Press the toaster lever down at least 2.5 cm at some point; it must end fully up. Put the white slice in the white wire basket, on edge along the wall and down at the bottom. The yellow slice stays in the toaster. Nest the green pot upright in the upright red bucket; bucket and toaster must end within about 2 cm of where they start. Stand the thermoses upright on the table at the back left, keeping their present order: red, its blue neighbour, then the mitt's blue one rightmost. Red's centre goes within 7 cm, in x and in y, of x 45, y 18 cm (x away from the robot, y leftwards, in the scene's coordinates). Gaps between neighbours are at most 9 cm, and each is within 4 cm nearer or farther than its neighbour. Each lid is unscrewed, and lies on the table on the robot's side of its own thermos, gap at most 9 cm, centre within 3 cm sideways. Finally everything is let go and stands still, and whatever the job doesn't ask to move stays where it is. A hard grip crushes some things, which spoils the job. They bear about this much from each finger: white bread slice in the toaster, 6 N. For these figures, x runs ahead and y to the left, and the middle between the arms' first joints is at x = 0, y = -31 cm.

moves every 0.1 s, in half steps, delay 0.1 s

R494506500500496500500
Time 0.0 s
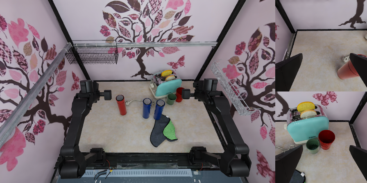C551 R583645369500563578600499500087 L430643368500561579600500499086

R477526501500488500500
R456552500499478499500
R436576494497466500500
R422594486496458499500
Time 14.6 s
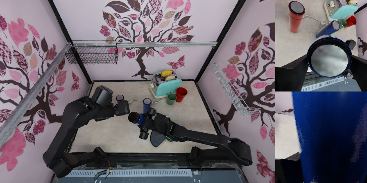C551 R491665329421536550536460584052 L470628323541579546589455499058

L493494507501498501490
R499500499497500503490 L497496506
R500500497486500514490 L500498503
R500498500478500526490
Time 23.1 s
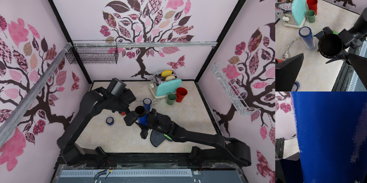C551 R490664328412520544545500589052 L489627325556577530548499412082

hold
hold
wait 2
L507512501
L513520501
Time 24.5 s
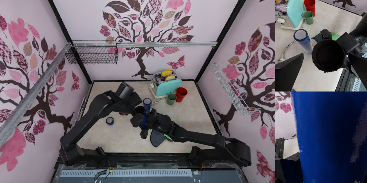C551 R490664328412520544545500589052 L496635327557577530547499412082

L514522502
L514520502
L506510503500500500461
L500502500500500500461
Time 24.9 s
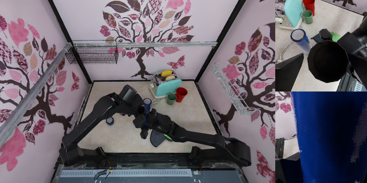C551 R490664328412520544545500589052 L499639327557577530547499412076

L499500499500500500475
L499500501500498500485
L499500501500500500485
L499500501501500501485
R500500500500500500535
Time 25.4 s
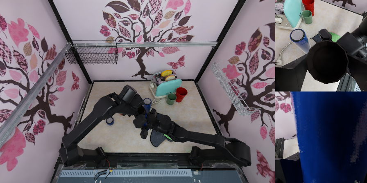C551 R490664329412519544545500589052 L499639327558576529546499411059

R500500500500500500535
R500500500500500500524
hold
hold
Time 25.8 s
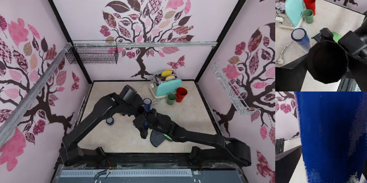C551 R490663329412519544545500589087 L498639327556577530547500412059

hold
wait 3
R507494496
R515490493
R517490491
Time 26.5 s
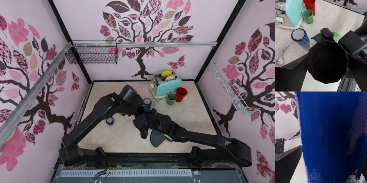C551 R491663328412519544545500589086 L498639327557577530547500412059

R515492493
R514492494
R514492494
R511494494
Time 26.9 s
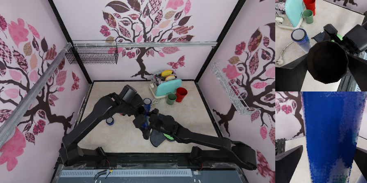C551 R494661327412519544545500589086 L498639327557577530547500412059

R511496494
R510496496
R508496497
R507496496
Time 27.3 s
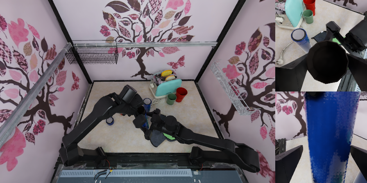C551 R496660326412519544545500589086 L498639327557577530547500412059

R507494496
R508496497
R508496497
R507496496
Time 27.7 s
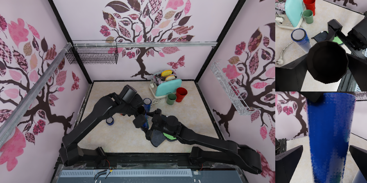C551 R498658325412519544545500589086 L498639327557577530547500412059

R507496496
R507496496
R507496496
R508496497
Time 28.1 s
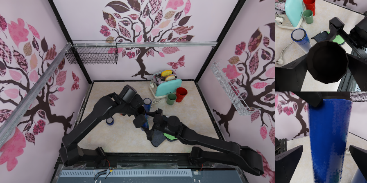C551 R499657324412519544545500589086 L498639327557577530547500412059

R506496497
hold
hold
hold
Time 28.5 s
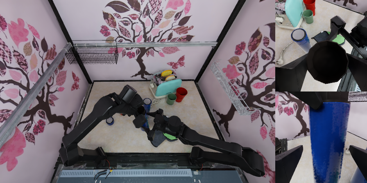C551 R500657324412519544545500589086 L498639327557577530547500412059

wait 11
L492500506500496500490
L472500526500484500490
L445500552500468500490
L414498573500454500490
L387498580500444500490
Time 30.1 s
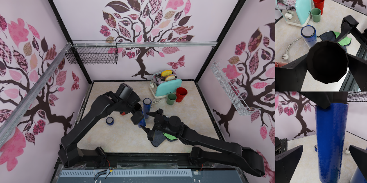C551 R500657324412519544545500589086 L488639336550577540563500422059

L366500577500438500490
L350502567500432500490
L344500553500430500490
L347498536500434500490
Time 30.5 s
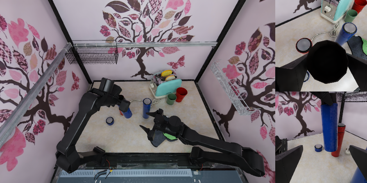C551 R500657324412519544545500589086 L460639350527577558591500458059

L359500518500440500490
L380500504500448500490
L411500498500460500490
L446500496500476500490
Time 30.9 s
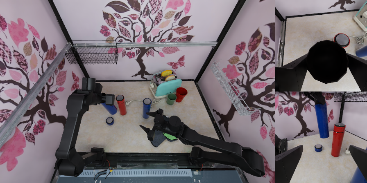C551 R500657324412519544545500589086 L437639352506577564600501490059

L480500498500492500490
L496500499
hold
hold
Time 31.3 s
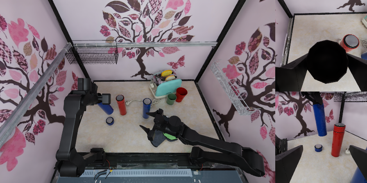C551 R500657324412519544545500589086 L432639352501577564600500497059

hold
L500506511
L501522537
L502544571
L501568595
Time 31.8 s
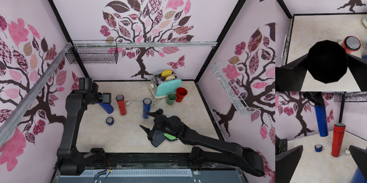C551 R500657324412519544545500589086 L432642357501577564600500497059

L502582602
L501590595
L501588581
L501576559
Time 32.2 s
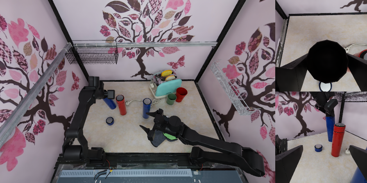C551 R500657324412519544545500589086 L433658375501577564600500497059

L504548537
L502518516
L500504503
hold
